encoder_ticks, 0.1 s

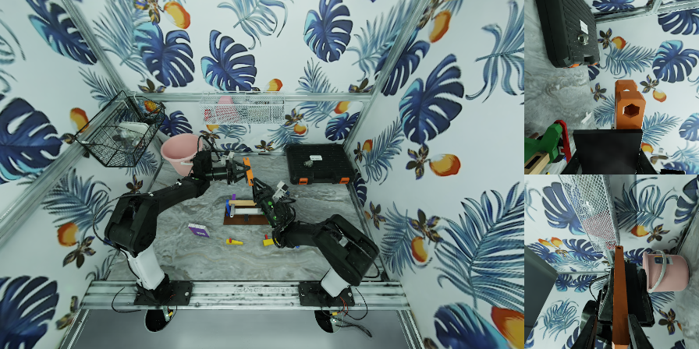R joints 41 97 34 75 13 93, 361 -35 237, 86 48 19, 11 19 -98, 29. L joints -13 109 72 25 55 -72, 430 5 231, 25 -96 -14, -6 -16 98, 37. Camera -56 -61 808, 63 0 -78, 0 -100 0
2517,3153,2434,2901,2194,3110,29,1896,3289,2869,2327,2672,1230,37

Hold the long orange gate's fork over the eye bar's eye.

2512,3171,2463,2872,2185,3119,29,1896,3289,2870,2327,2671,1230,0
